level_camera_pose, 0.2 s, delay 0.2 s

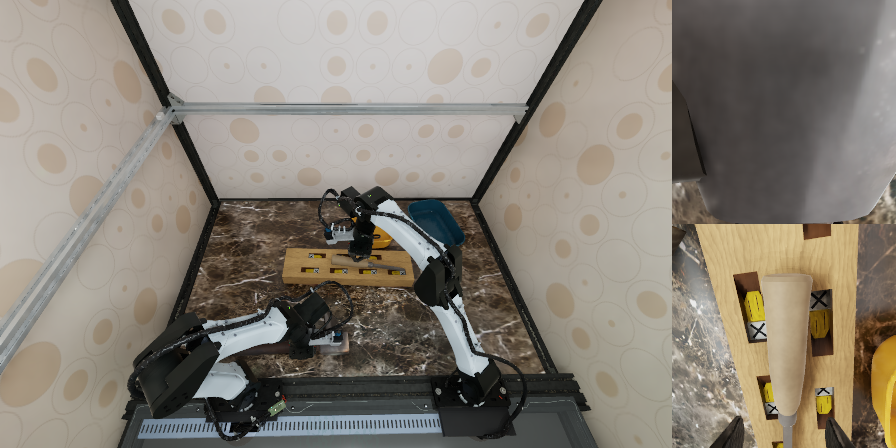R 78 746 500, -8 100 1, 14 0 99, 51. L -72 872 250, 16 99 3, 5 2 -100, 32. Camera 886, 1 77 64, 100 -1 0
R519686375492600501514500599051 L482718313516599503505502400032

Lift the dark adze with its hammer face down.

R519686375492600501515500599052 L482707313516599503505502400000
